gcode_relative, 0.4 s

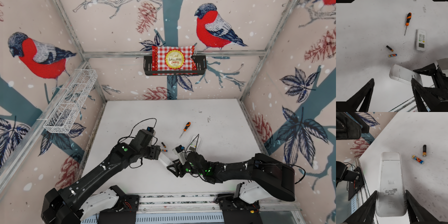R 167 35 75, 29 81 -51, 66 -55 -51, 56. L 223 133 156, 45 -33 -83, -32 -93 19, 75. Camera -117 55 875, 64 -1 -77, -1 -100 0

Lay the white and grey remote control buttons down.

T1 G91 G1 X-10.4 Y7.1 Z-7.0 A-5.0 B-4.5 C2.0 S39.9
T2 G91 G1 X-8.8 Y4.3 Z-10.0 A-0.1 B8.0 C14.5 S76.1
